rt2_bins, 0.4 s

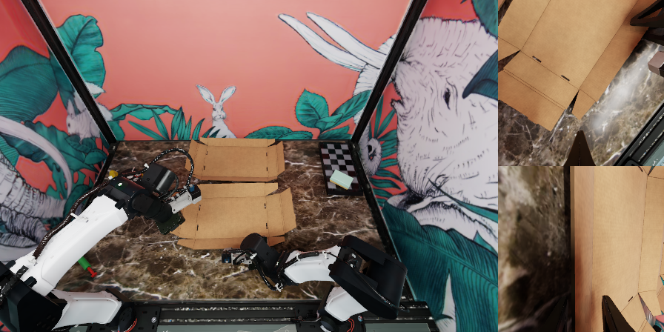R 225 -64 23, 65 33 -68, 71 2 70, 31. L 233 144 175, 20 -27 -94, -82 -58 -1, 0. Camera -126 -58 870, 64 -1 -77, -1 -100 0

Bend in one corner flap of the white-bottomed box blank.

0 129 127 128 128 127 128 255 128 128 128 128 128 128 255
